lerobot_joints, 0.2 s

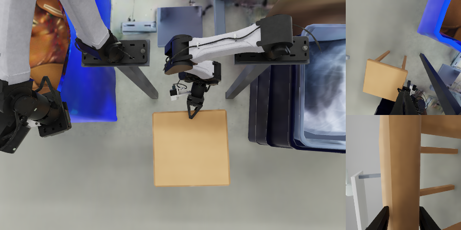R joints 91 206 76 77 -65 34, -158 1 -329, -91 26 -33, 35 0 -94, 40. L joints 152 75 49 -54 2 43, -208 342 83, -12 9 -99, 94 33 -8, 2. Camera -248 -2 711, 8 8 -99, 1 -100 -8
{"right_j1.pos": 90.7, "right_j2.pos": 205.7, "right_j3.pos": 76.3, "right_j4.pos": 77.2, "right_j5.pos": -65.3, "right_j6.pos": 34.2, "right_grip.pos": 44, "left_j1.pos": 151.8, "left_j2.pos": 75.4, "left_j3.pos": 48.5, "left_j4.pos": -53.9, "left_j5.pos": 2.0, "left_j6.pos": 42.8, "left_grip.pos": 3}

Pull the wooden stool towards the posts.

{"right_j1.pos": 83.2, "right_j2.pos": 201.0, "right_j3.pos": 73.4, "right_j4.pos": 66.4, "right_j5.pos": -65.3, "right_j6.pos": 20.2, "right_grip.pos": 0, "left_j1.pos": 151.8, "left_j2.pos": 75.4, "left_j3.pos": 48.5, "left_j4.pos": -53.9, "left_j5.pos": 2.0, "left_j6.pos": 42.8, "left_grip.pos": 2}
